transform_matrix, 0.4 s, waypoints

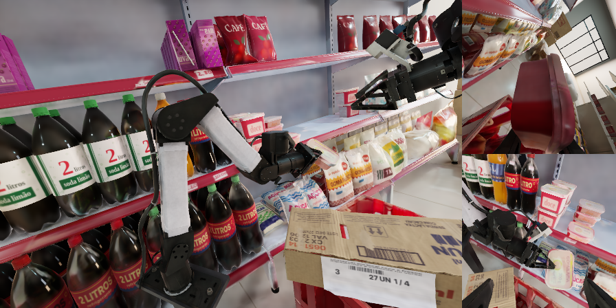R 337 -87 753, 22 93 -28, 97 -18 14, 91. L 421 25 577, 84 -52 -16, -19 -56 80, 33. Camera -210 -28 813, 83 48 -28, 45 -88 -19
right matrix: -0.083 0.972 0.219 0.337 0.307 -0.184 0.934 -0.087 0.948 0.144 -0.284 0.753; gripper: 0.091
left matrix: 0.502 -0.195 0.842 0.421 0.646 -0.563 -0.515 0.025 0.575 0.803 -0.157 0.577; gripper: 0.033

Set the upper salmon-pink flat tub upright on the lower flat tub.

right matrix: -0.082 0.973 0.217 0.338 0.307 -0.183 0.934 -0.087 0.948 0.143 -0.284 0.752; gripper: 0.092
left matrix: 0.123 0.060 0.991 0.486 0.932 -0.351 -0.095 0.037 0.342 0.935 -0.099 0.615; gripper: 0.009
